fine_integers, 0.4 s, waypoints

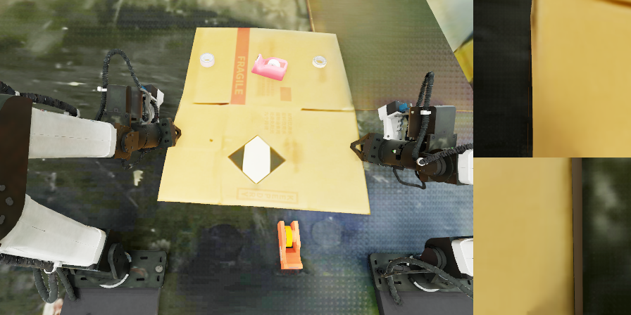R 295 -247 23, 57 29 -77, -2 -93 -37, 27. L 328 237 22, 55 -33 -77, -5 -93 36, 27. Camera -38 75 596, 46 -1 -89, 1 -100 2
29528,-24698,2299,-26573,1848,-8237,2742,32787,23676,2200,26511,761,8160,2714

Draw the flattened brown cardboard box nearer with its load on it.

27338,-22080,3144,-25444,1347,-7242,2598,30933,20971,2578,25931,68,7433,2607
